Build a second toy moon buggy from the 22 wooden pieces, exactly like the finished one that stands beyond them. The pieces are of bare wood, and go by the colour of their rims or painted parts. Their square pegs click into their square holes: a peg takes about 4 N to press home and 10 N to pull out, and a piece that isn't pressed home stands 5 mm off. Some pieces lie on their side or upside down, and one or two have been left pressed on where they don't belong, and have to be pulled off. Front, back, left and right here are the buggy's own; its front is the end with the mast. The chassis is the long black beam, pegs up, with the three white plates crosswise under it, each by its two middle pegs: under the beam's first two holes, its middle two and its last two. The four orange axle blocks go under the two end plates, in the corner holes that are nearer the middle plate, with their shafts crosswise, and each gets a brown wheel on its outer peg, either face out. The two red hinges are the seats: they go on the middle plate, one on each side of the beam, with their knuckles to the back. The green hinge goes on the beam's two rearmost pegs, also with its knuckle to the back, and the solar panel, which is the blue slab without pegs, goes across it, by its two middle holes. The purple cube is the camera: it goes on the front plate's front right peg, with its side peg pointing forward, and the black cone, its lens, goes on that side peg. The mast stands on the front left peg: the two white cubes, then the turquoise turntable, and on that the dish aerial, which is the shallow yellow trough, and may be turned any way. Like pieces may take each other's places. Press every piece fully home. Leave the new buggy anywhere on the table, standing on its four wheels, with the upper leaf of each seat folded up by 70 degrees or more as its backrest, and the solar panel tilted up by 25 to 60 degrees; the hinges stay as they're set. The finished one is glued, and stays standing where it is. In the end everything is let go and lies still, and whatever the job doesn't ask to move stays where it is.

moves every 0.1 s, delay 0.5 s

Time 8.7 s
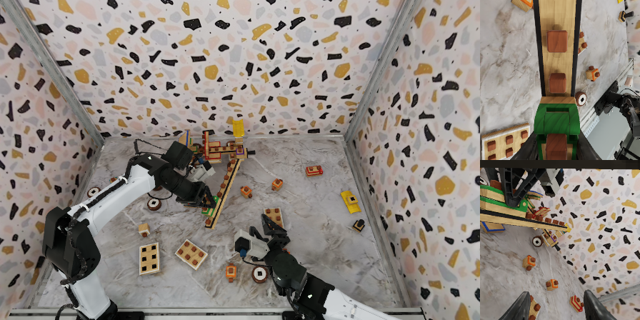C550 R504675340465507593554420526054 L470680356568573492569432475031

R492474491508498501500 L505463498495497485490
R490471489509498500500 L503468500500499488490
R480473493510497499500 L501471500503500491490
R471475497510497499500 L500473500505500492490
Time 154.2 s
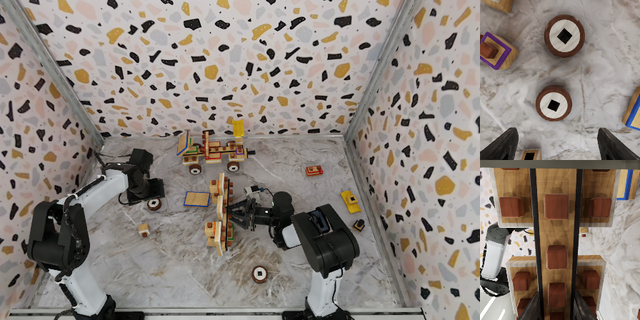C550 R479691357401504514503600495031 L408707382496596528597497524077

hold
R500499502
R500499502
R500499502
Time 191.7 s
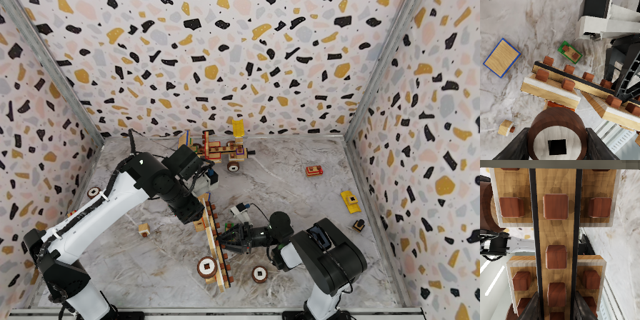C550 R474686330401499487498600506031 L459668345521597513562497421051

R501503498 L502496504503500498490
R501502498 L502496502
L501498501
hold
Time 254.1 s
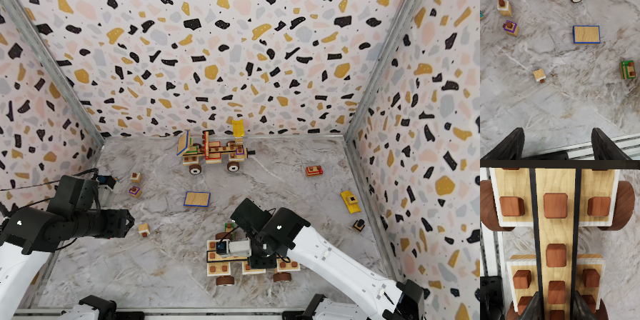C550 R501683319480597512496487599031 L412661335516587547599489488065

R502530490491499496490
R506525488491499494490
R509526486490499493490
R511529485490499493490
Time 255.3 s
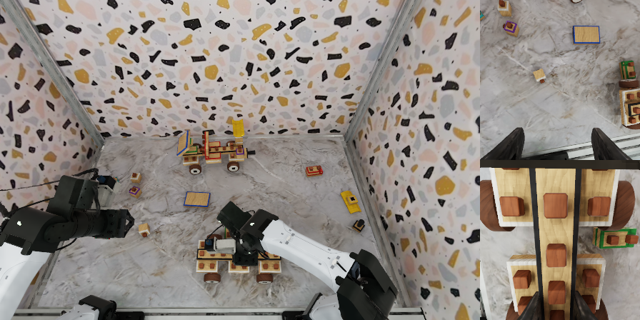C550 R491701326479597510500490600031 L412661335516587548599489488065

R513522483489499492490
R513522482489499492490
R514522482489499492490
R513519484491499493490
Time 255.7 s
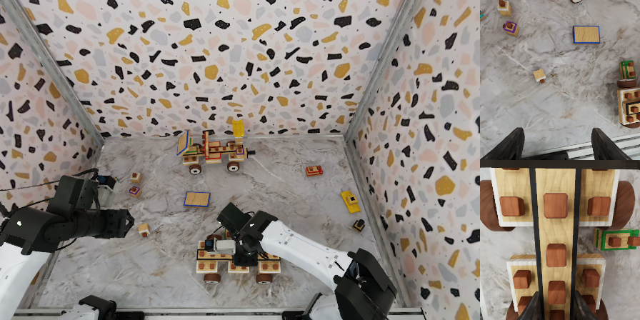C550 R491703326478597510500490599031 L412661335516587548599489488065

R510511488493499495490
R506504493496500497490
R505504493496500497490
R505503495497500498490
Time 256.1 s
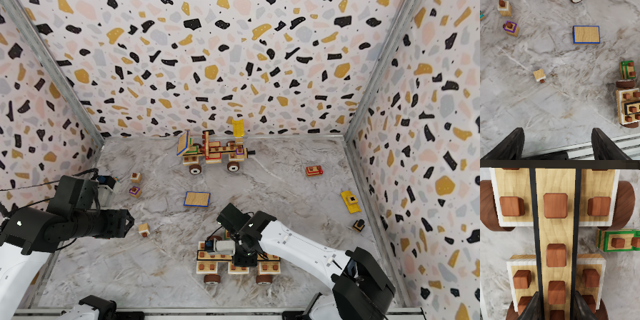C550 R491705325480598506499493600031 L412661335516587548599489488065

R503501498
hold
hold
hold
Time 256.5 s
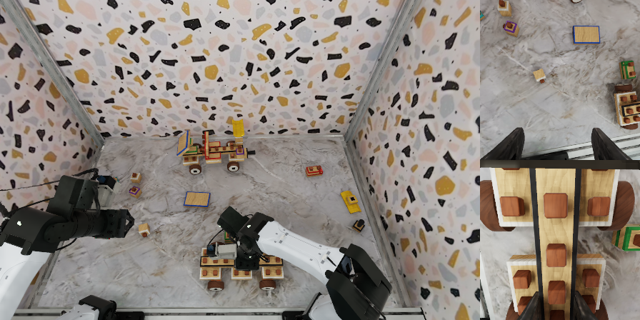C550 R493708322484599502499498600031 L412661335516587548599489488065

R501500500500500500514
R501500500500500500507
R500500499500500500505
hold
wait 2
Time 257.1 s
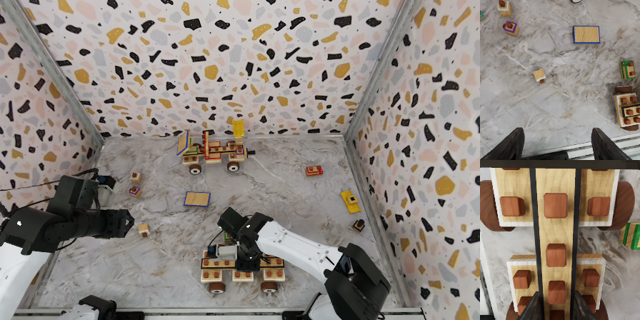C550 R494708322485599500499500600031 L412661335516587548599489488065

hold
R501489501
R501479501
R499460511502503500500
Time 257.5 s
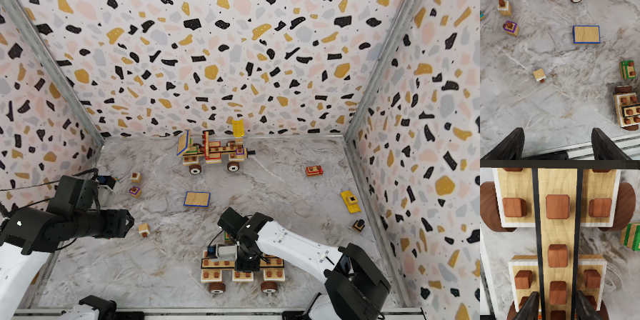C550 R493708321484599500499500600037 L412661335516587547599489488065

R496445521503507501500
R497449547504517503500
R502463568502526502500
R512482581500531500500
R516490585500532500500
R523491584503531502540
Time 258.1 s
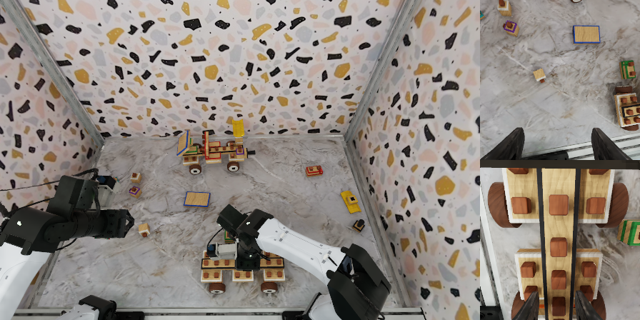C550 R493699323484599500500500600037 L412661335516587547599489488065

R528490585504531502540
R536494584505531502535
R541497583505530502515
R550501577505530502508
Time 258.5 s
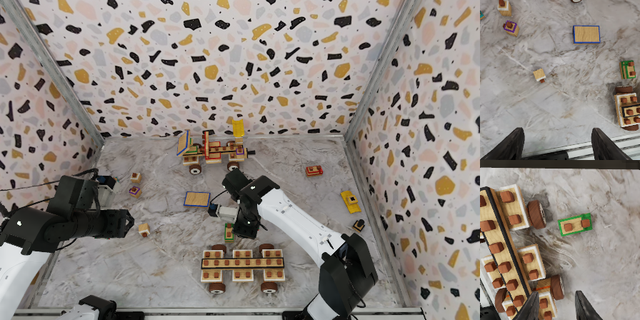C550 R495690347482598507530499595037 L412661335516587547599489488065

R554502576506529501500
R560503572506529501500
R564505569506528501500
R569508562506528501500
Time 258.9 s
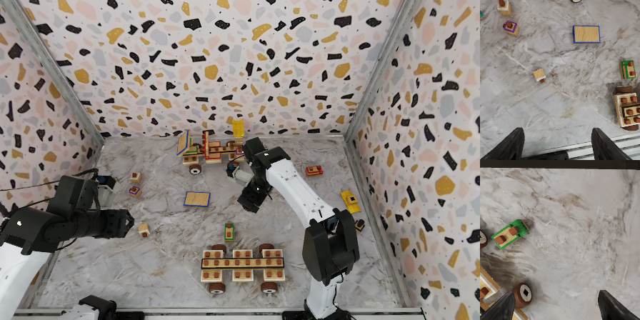C550 R506688372482597516560498580090 L412661335516587547599489488065

R573510557506527500500
R572511550506525500500
R570512545506523499500
R563513536505520499500
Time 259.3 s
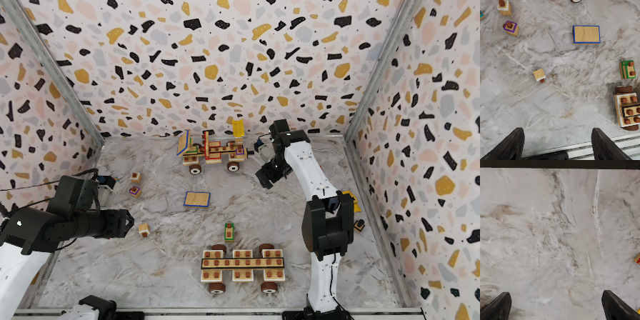C550 R525690393486596523581498558091 L412661335516587547599489488065

R556513531504518499500
R545512525503514499500
R536511520503511498500
R524518513499508499500
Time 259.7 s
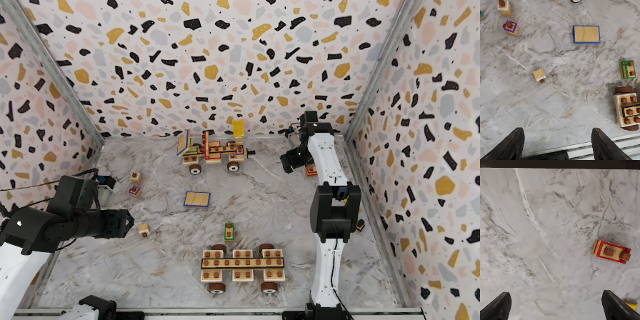C550 R548694407491596528594499534091 L412661335516587547599489488065

R516524510496505499500
R510526510496503499500
R507527507496502498500
R507517505498502498500
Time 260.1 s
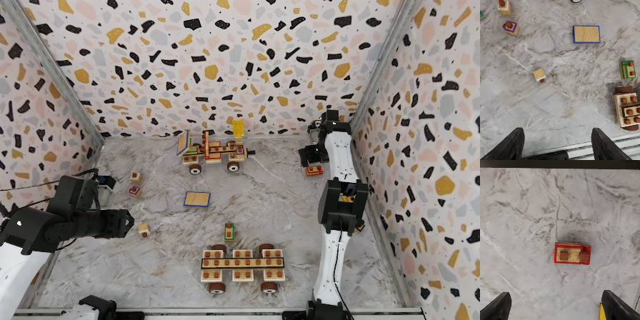C550 R564699413495595531598499518091 L412661335516587547599489488065

R507508506501502498500
R507505506501502498500
R507505506501502498500
R507504506501502498500
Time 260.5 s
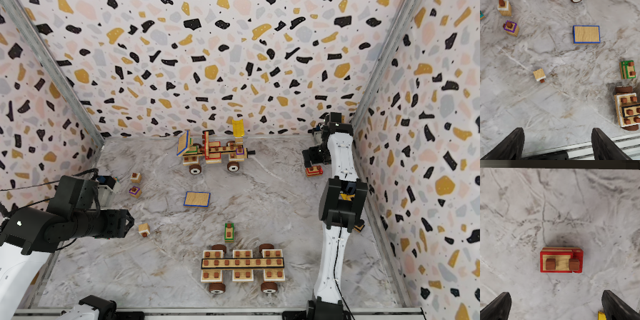C550 R566706415495597526599502516091 L412661335516587547599489488065

R507504506501502497500
R506504506502502498500
R505502506502501498500
R504499505
R502500502
hold
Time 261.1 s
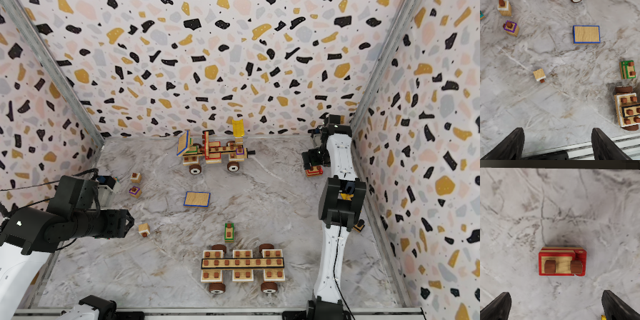C550 R566708415495597524599501515091 L412661335516587547599489488065

hold
hold
hold
hold
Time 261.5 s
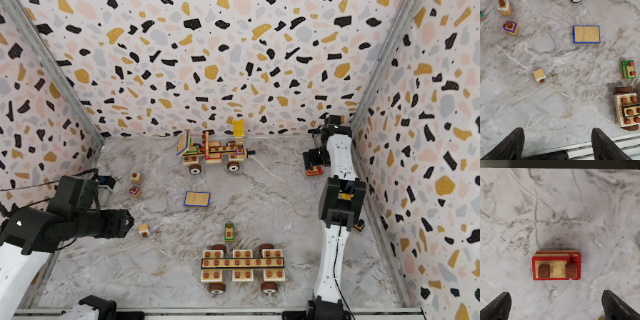C550 R567709416497597526599500514091 L412661335516587547599489488065

R498507502
R497515503
R496525505
R495535505
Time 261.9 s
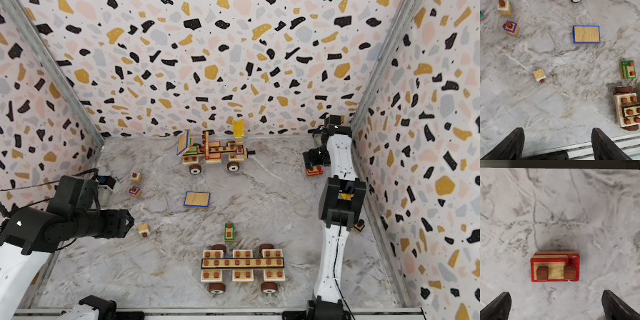C550 R568708416497596527599499514091 L412661335516587547599489488065

R496535505
R497532505
R496524504
R496518503
R496512501
R496510499
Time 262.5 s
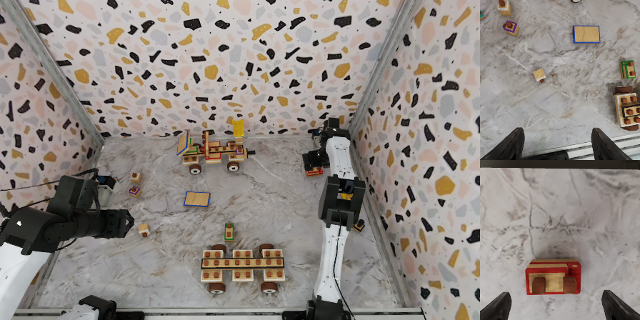C550 R568715418497596527599499513091 L412661335516587547599489488065

R495509497497499500488
R495509496497499501488
R495509496497499501493
R495505497
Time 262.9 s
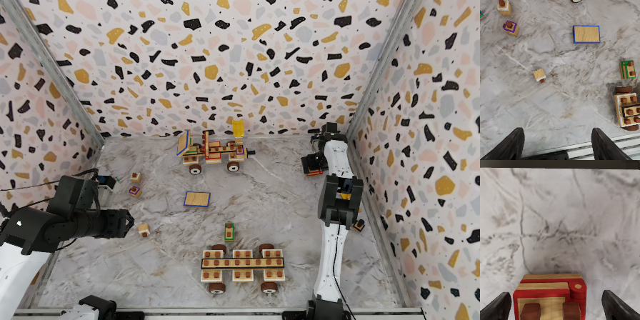C550 R568720420497596528599499513091 L412661335516587547599489488065

R495502497
R496502497
R497502497499500500492
R499501498499500500492
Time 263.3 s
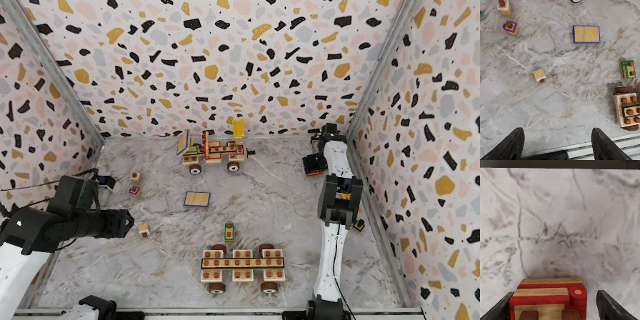C550 R568721420497596527599499513079 L412661335516587547599489488065

hold
R501498500
R501498501
R501498501
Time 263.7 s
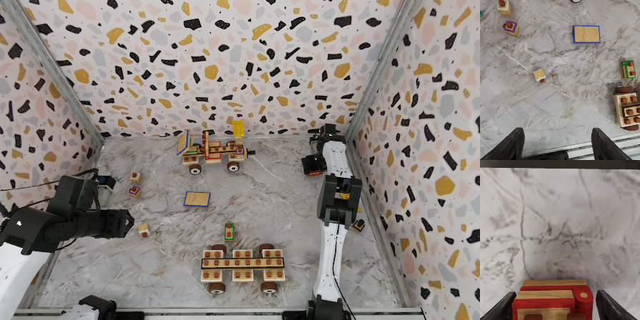C550 R567722420497596526599499514075 L412661335516587547599489488065

R501498501501500500460
R501498501501500500460
R501498501501500500460
R501498501501500500460
R500498501501500500460
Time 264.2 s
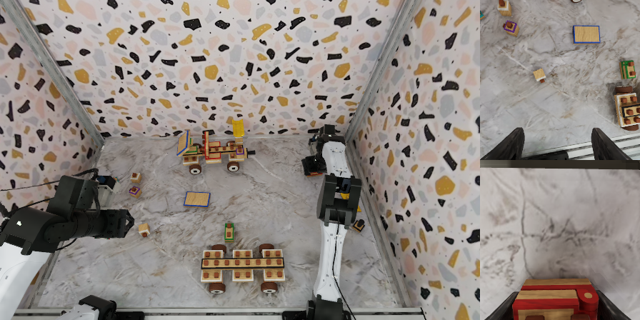C550 R567722419497597525599500514072 L412661335516587547599489488065

R500498501
R501498501
R500498501
R500498501
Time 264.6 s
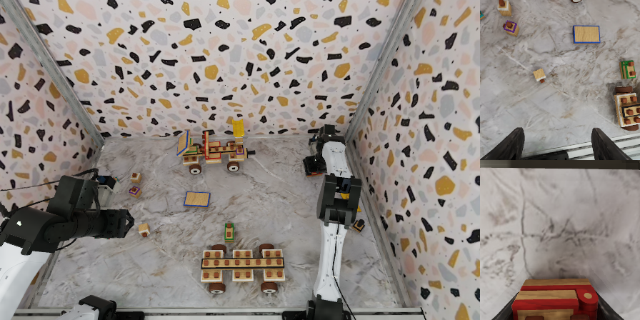C550 R567722419497597525599500514063 L412661335516587547599489488065

hold
R500498501
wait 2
R500488501
R500477502
R497454502504501500490
R494435502508501499490
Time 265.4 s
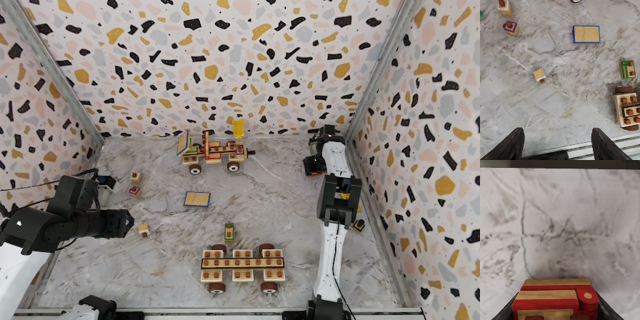C550 R567723419497597525599499514063 L412661335516587547599489488065

R468435492506501500490
R443433484504501501490
R422439476503501502490
R415452468500502502490
R421465459497504502490
R430471457496506502490
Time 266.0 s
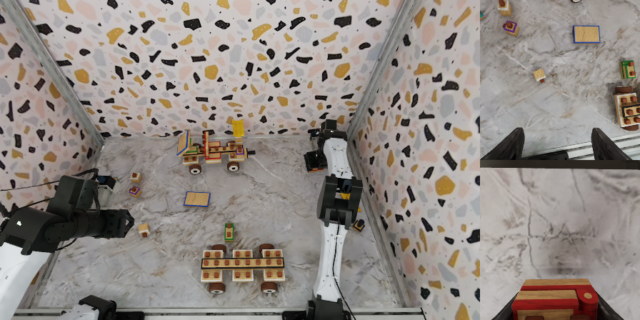C550 R566712419497596529599499513063 L412661335516587547599489488065

R437474451496508501490
R440473447497508501490
R443474439498508500490
R445474436499508500490
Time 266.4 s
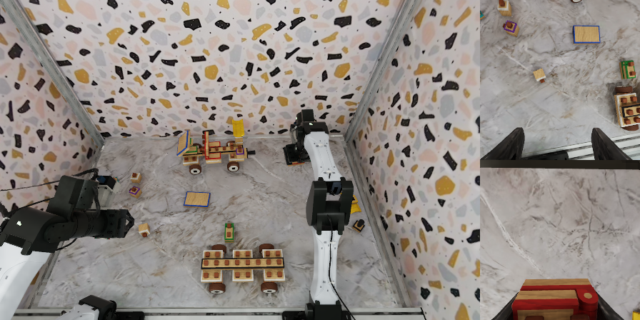C550 R537696412494595531599501517063 L412661335516587547599489488065

R452477432499508500490
R457480430499509500490
R465485426499509500490
R470487423499509499490
